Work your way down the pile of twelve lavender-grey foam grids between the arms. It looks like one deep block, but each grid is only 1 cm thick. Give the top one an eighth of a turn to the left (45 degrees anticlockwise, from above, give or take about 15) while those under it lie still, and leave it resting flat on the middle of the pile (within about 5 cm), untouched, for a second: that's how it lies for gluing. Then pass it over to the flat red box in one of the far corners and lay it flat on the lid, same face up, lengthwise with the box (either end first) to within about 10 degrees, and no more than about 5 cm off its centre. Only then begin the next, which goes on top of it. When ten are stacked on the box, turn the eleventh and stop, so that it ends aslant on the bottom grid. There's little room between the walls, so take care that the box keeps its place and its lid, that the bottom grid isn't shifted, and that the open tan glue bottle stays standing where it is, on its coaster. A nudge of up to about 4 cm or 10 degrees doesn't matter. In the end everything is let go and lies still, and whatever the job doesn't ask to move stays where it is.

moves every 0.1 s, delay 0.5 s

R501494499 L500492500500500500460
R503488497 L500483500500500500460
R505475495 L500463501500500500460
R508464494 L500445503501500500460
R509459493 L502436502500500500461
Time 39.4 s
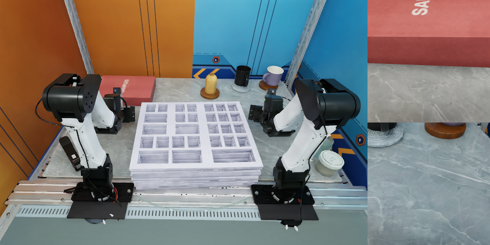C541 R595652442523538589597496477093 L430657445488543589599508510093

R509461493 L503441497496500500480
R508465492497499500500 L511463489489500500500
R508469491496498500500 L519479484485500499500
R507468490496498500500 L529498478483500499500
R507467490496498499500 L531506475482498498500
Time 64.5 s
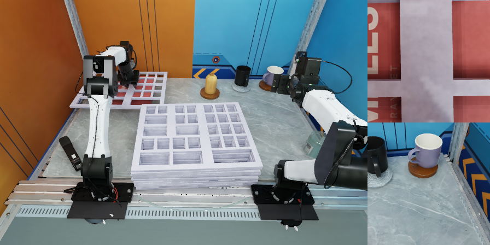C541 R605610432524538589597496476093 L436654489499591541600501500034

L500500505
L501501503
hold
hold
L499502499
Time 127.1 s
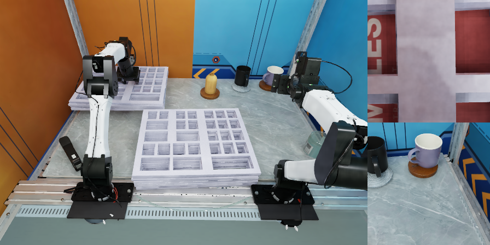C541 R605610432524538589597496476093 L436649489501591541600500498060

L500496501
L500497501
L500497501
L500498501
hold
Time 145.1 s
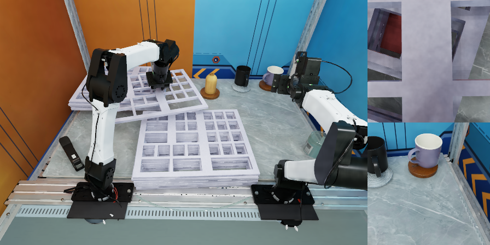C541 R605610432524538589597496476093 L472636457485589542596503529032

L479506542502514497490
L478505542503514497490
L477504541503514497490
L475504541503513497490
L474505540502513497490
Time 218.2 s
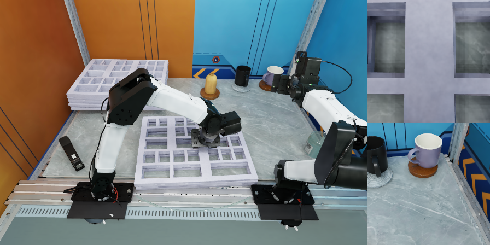C541 R605610432524538589597496476093 L521660397497585552600500506043

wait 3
L500492501500498499490
L499484502500495499490
L497480506500488499490
L496476509500482500490
L492484510500478501490
L485494512499476503490
L478499513499474504490
L478499513499474504490
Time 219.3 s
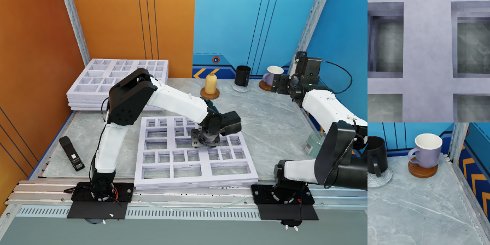C541 R605610432524538589597496476093 L521659397496586552600500509032

L481496511500474503490
L483496509500474503490
L483499507499474503490
L483502506499474503490
L483507503498478504490
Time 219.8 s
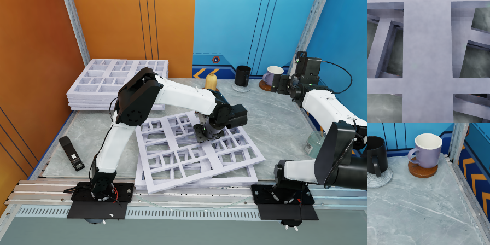C541 R605610432524538589597496476093 L521655400485586549594498533032

L484509501498482504490
L486508499498488504490
L489506499498492503490
L491505499498495502490
L492505500498496502490
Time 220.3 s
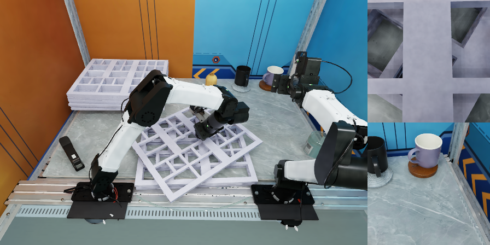C541 R605610432524538589597496476093 L519656405472586543580496560032

L493505500498497502529
L492505500498497502529
L493505500498497502525
L493505500497498503500
L493504500497498503500
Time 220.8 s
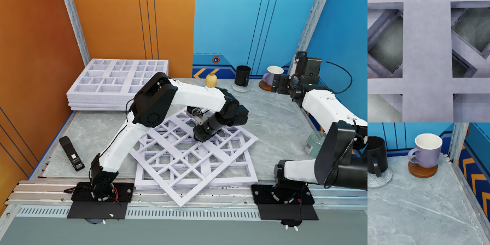C541 R605610432524538589597496476093 L518659405466585540573497568032

L493504500497498503500
L493503500498498502500
L498501498498500502500
L502500497499502502500
L503500496499503502500
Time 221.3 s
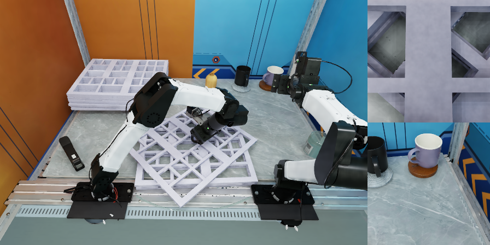C541 R605610432524538589597496476093 L518659405466585540573497569059

L504499497500503501500
L504497498
L504496498
L504497498
L504497499
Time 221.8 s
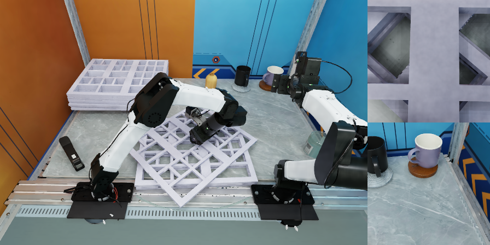C541 R605610432524538589597496476093 L516661405464585537572500570059

L503497498
L502498498
hold
hold
hold
hold
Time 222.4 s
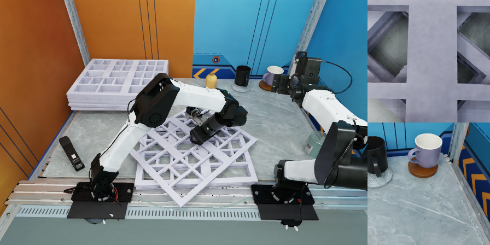C541 R605610432524538589597496476093 L517661405464586538572499570059

hold
hold
L500500501500500500460
L500500501500500500460
L500500501500500500460
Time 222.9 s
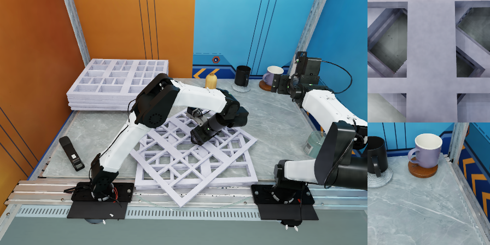C541 R605610432524538589597496476093 L517661404464585538573500568059

L499500501500500500469
L500500501500500500469
L500500501500500500469
L500492501
L500484501
L500465499500504500490
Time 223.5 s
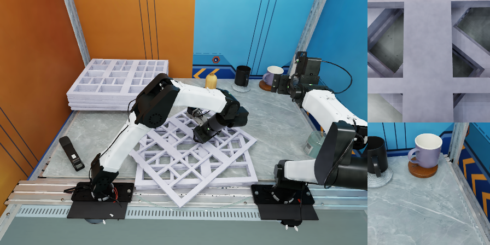C541 R605610432524538589597496476093 L517661404464585538573500568032

L500450497500508500490
L499436495500514501490
L499424494501519500490
L495422498501520499490
L490426504501519500490
L482446517501515501490
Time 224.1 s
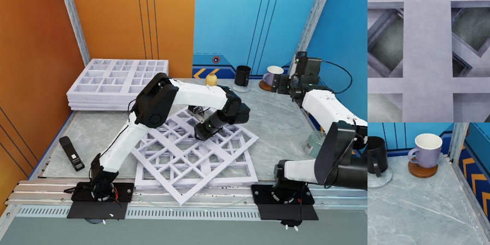C541 R605610432524538589597496476093 L518657405465586538574500568032

L476463526500511503490
L468478534499507504490
L470485539500505502490
L473488539502506500490
L479488539503506497490
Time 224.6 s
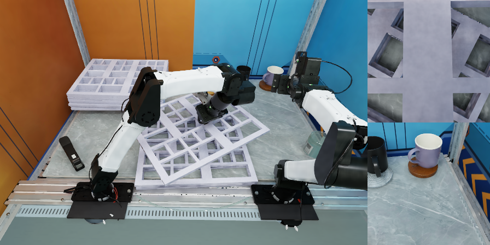C541 R605610432524538589597496476093 L521634405477586545587497550032

L482487539504507495490
L483486540504507494490
L483486540504507494490
L483486539504508493490
L483488538504509493490
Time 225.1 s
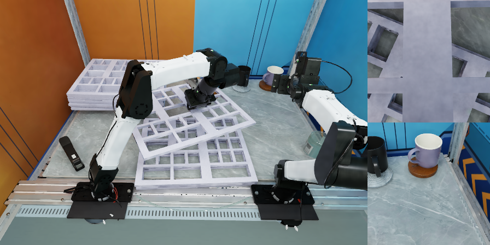C541 R605610432524538589597496476093 L510630417473586543590506544032

L483488537504509493490
L485486537504510493490
L485486537505510492490
L484486536505510492490
L482486536505510492490
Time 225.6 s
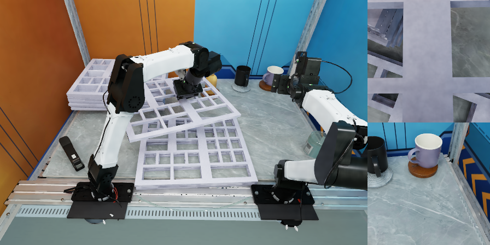C541 R605610432524538589597496476093 L499630432475586544592507539032

L483484537505510492490
L482484537506510493490
L482484536506510493490
L482484537507511493490
L482484537507511493490
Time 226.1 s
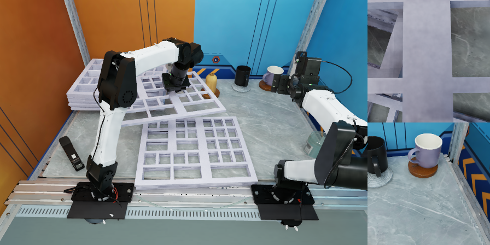C541 R605610432524538589597496476093 L488631445479587544595508531032

L481484538507511493490
L481484538507511493490
L481484540507511493490
L482486541508511493490
L481489541507511494490
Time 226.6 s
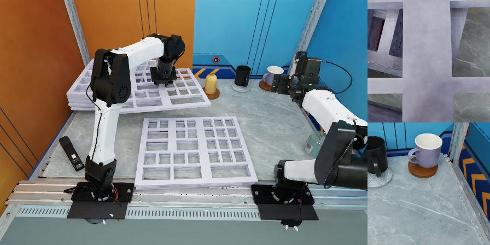C541 R605610432524538589597496476093 L476631456483588544597507523032

L480491539507511494490
L479489540507511494490
L478488539508511495490
L477487539508511495490
L476488536507510495490
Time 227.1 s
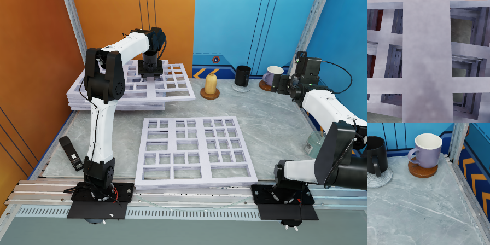C541 R605610432524538589597496476093 L464629467489589545599505514032

L474488535507510495490
L473489534506508496490
L473490533506507496490
L484491526506506496490
L489495520505505496490
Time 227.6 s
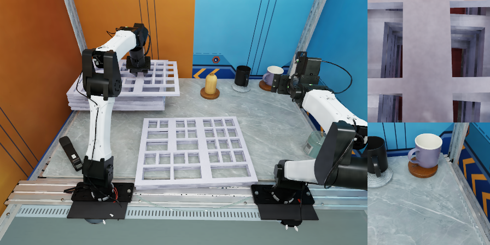C541 R605610432524538589597496476093 L451630478495589546600503505032

L492496518504504496490
L496499519506503496490
L497504516506502497490
L500507512505502497490
L502502512507502497490
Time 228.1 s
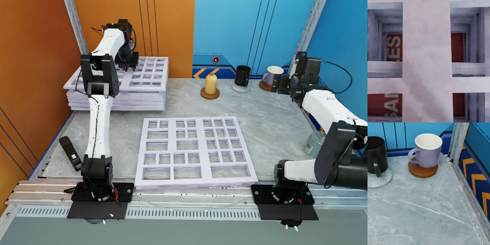C541 R605610432524538589597496476093 L438629488498588547600502501032

L501498509507502498490
L501498506506501498490
L501497505505501498490
L501497502504501498529
L501496499504501498529
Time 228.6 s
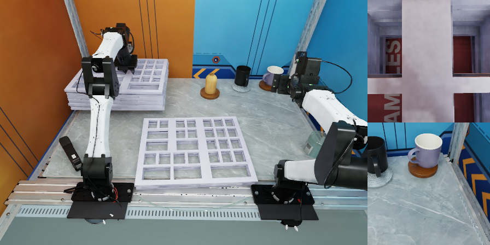C541 R605610432524538589597496476093 L436635491500589546600500498032

L501496499504501498526
L501489501505501498500
L501488501504501498500
L501488502504501498500
L501488502504501498500
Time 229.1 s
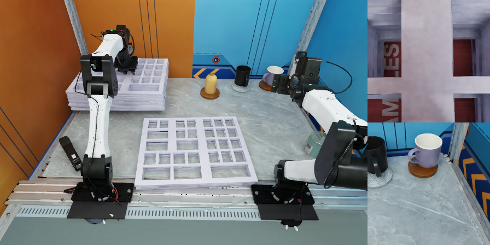C541 R605610432524538589597496476093 L436637491501588548600500498046

L501488502504501498500
L501488502504501498500
L500489502504501498500
L500489503504500498500
L500490505505500498500
L501491506504500499500
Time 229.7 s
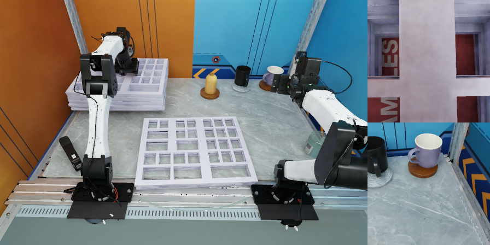C541 R605610432524538589597496476093 L436638491501588548600501498060

L501494505504500499500
L501496504
L501497503
L500498502
hold
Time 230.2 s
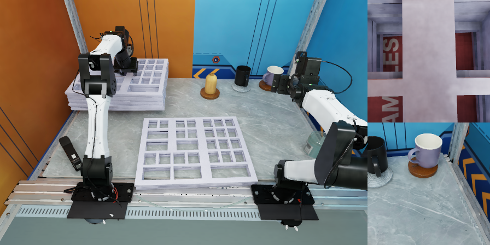C541 R605610432524538589597496476093 L436637490502588548600500497060

hold
hold
L500493499
L500485499
L503474497
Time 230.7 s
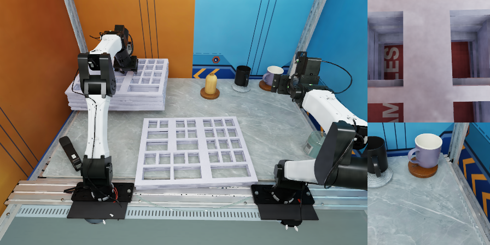C541 R605610432524538589597496476093 L436635491502586551600499497060

L505470494
L513489482495499500511
L521512472491499500511
L528527463489499501506
L534514465495499501500
L534496471
L531488475505497501500
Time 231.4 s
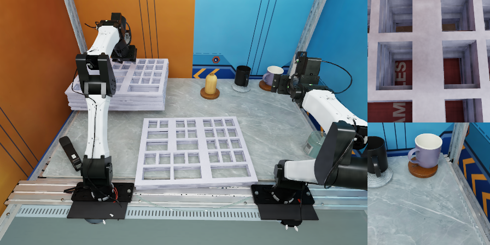C541 R605610432524538589597496476093 L436622492503581558600499497060

L528491475505496501500
L528498474503495501500
L528503473501495501500
L528503473501496501500
L527502472501496501500
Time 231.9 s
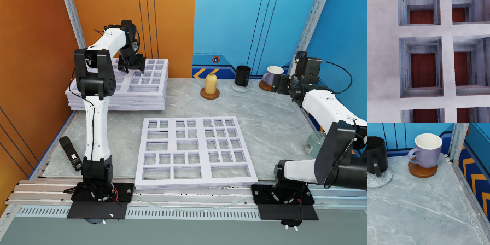C541 R605610432524538589597496476093 L447626477504587549600498496070

L527501471501495501500
L527500471502495501500
L527502471501495501500
L526503470501495502500
L525503470501495502500
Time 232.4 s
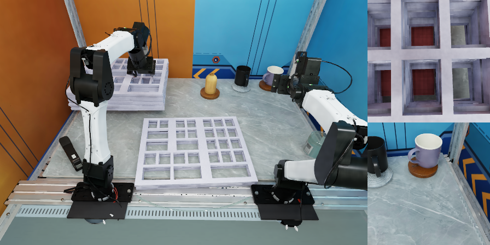C541 R605610432524538589597496476093 L460624465503586551600498497070

L524504469500494502500
L524504469500494502500
L523504468500494503500
L522507465499494504500
L520507464499494504500
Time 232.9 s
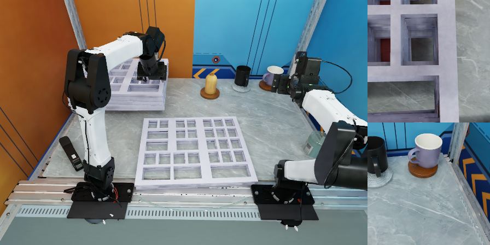C541 R605610432524538589597496476093 L472623452504585552600497497070

L519507465499494504500
L518507465499494504500
L518506465499493505500
L517507465499493505500
L517506465499493506500
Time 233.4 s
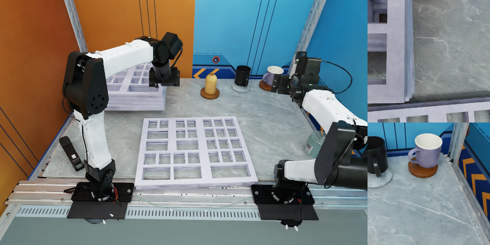C541 R605610432524538589597496476093 L486622440505584554600496498070

L518506467499494506500
L519505468500494506500
L519514471500494506500
L518524473500494507500
L516532476500495507500
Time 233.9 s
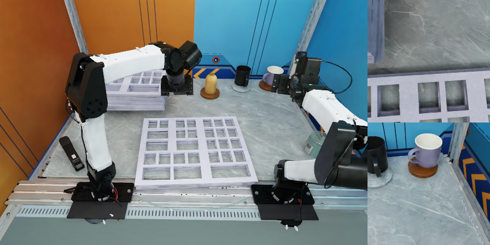C541 R605610432524538589597496476093 L498623426505584554600495499070

L514538478500495508500
L513542478500496508500
L514544479501496507500
L515544479502496506500
L516543480502496506500
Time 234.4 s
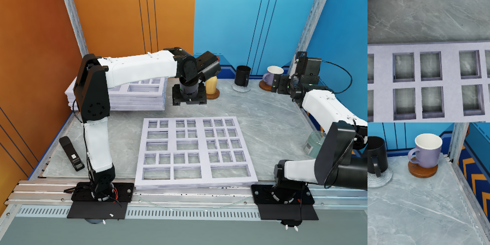C541 R605610432524538589597496476093 L509624413505584553600493501070

L515544481502497506500
L514545482502497506500
L507547487503497506500
L503544493503497506500
L499540497503497506500
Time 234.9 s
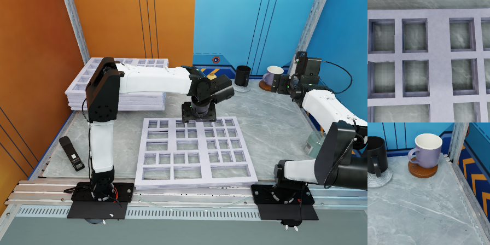C541 R605610432524538589597496476093 L516636402503585552600495502071

L497534500503498506500
L496531500503499506500
L495528500503499506500
L494526500503500507500
L494524499503500508500
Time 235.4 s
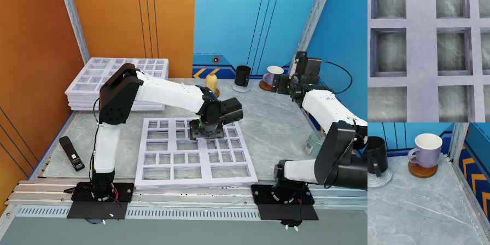C541 R605610432524538589597496476093 L523649396502586551600495504071

L493523499503500508500
L492523499503500508490
L490524499502500509490
L490522499502500509494
L491519499502500509500
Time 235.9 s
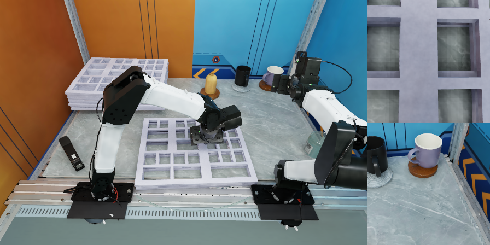C541 R605610432524538589597496476093 L524656396503586552600493505071

L490517499502500509500
L490516499502500509500
L489516499502500509500
L489516498502500509500
L490514498502500508500
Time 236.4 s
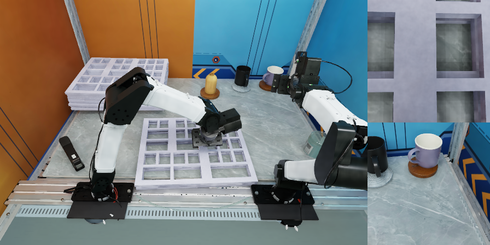C541 R605610432524538589597496476093 L524659396504585552600493505061

L493508499501500506500
L495502500501499503500
L497499500
L498499500
hold
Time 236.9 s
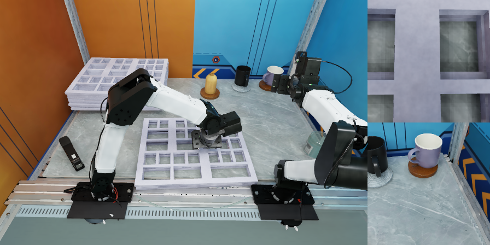C541 R605610432524538589597496476093 L523662396501585553600496505061

hold
hold
hold
L502499500
hold
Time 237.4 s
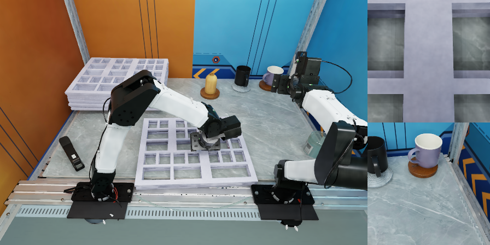C541 R605610432524538589597496476093 L522663396497584554600500505061

L502499500
hold
L502499500
L502499500
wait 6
L500500499500500500460
L500500499500500500460
L500500500500500500460
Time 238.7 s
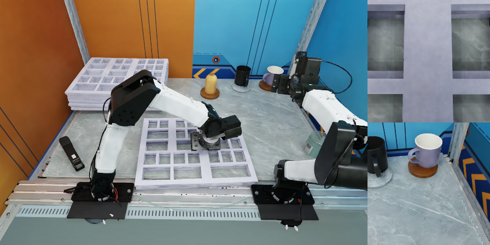C541 R605610432524538589597496476093 L522663396497584554600499505061

L500500500500500500469
L500500500500500500469
L500500500500500500469
hold
hold
hold
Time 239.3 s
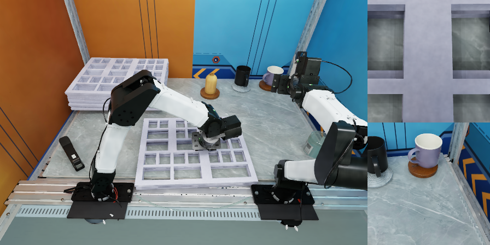C541 R605610432524538589597496476093 L522663396498584554600499505032

hold
L499492501500498500490
L498484503500495500490
L496480506500488500490
L491481509500482500490
L486490511500478502490
L479497513499476504490
L476501515500474504490
L475500514500473503490
L478499512500474503490
